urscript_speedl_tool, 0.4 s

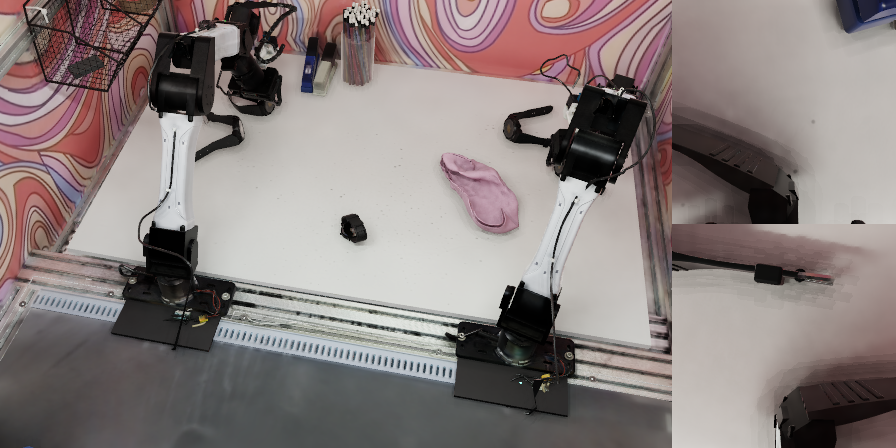R 471 1016 1030, -14 91 40, 99 14 3, 53. L -157 1014 1232, 28 91 31, 91 -15 -39, 54. Camera 1053, 0 76 65, 100 0 0

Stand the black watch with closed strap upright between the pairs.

speedl(in_tool([0.005, -0.001, -0.015, 0.01, 0.00, 0.00]), a=5) # right
rq_move(102) # right
speedl(in_tool([0.006, 0.000, -0.014, 0.00, -0.01, 0.00]), a=5) # left
rq_move(100) # left
